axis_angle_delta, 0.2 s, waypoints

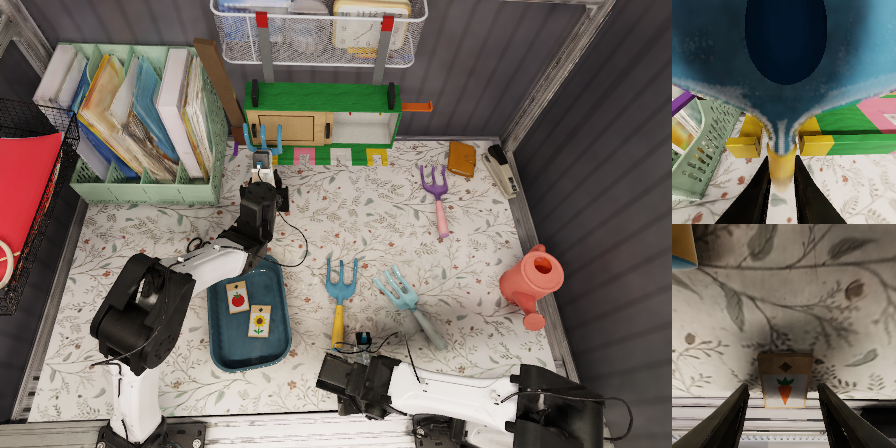R 70 -112 15, 0 -1 -100, 4 -100 1, 68. L 542 92 138, 96 -5 -29, -5 -100 1, 23. Camera 12 -1 908, 46 -7 -89, -4 -100 5

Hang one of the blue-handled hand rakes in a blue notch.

right rotation: -0.92 0.38 -0.01 0.1; gripper: 6.8
left position: 0.5 0.0 -1.4; rotation: 0.26 0.84 0.48 1.1; gripper: 0.0
